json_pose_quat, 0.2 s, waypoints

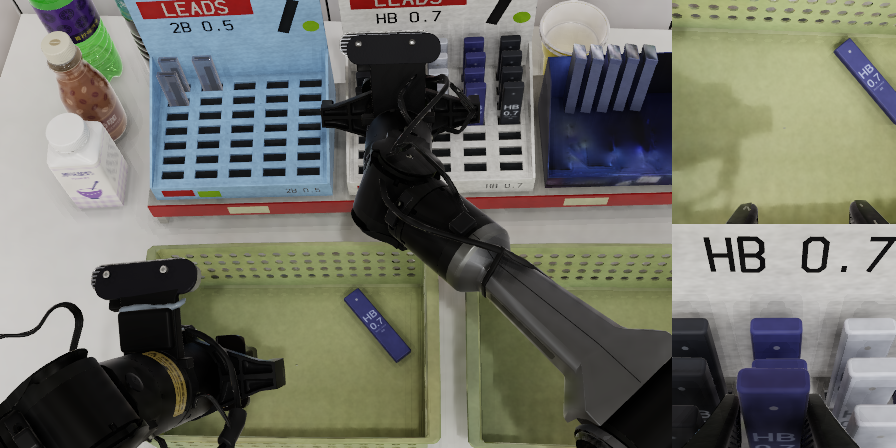R 520 60 148, 85 6 -52, 7 -100 0, 19. L 209 179 184, 44 -16 -88, 6 -98 20, 30. Camera -3 -3 879, 44 14 -89, 10 -99 -10
{"right": {"position": [0.520, 0.060, 0.148], "rotation": [0.018, -0.872, -0.030, -0.489], "gripper": 0.019}, "left": {"position": [0.209, 0.179, 0.184], "rotation": [0.093, 0.969, 0.051, 0.224], "gripper": 0.030}}

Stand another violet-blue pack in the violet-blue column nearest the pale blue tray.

{"right": {"position": [0.521, 0.061, 0.141], "rotation": [0.014, -0.871, -0.032, -0.490], "gripper": 0.008}, "left": {"rotation": [0.092, 0.969, 0.050, 0.223]}}
